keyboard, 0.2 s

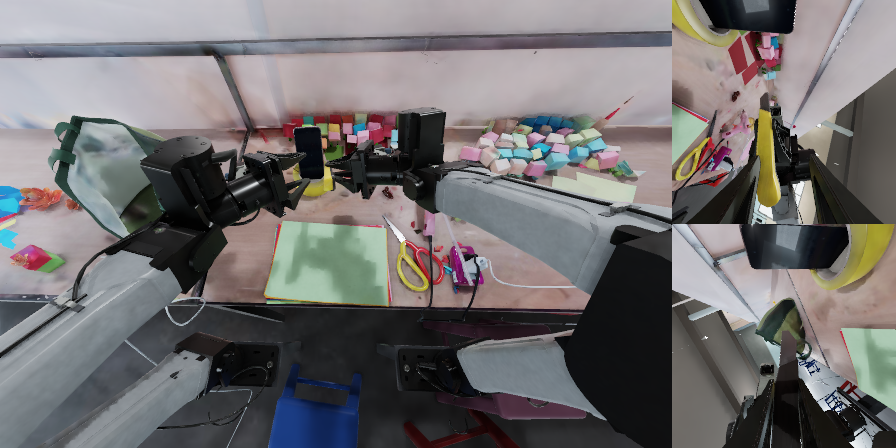R -13 350 317, -90 31 30, 17 89 -42, 24. L -68 305 279, 66 25 70, -8 -91 41, 50. Camera 556, -1 88 47, 100 1 0

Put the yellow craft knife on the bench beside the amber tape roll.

R> d47 f8 s1 i1 e2 l7 x24 L> a39 f5 w7 i3 q4 j9
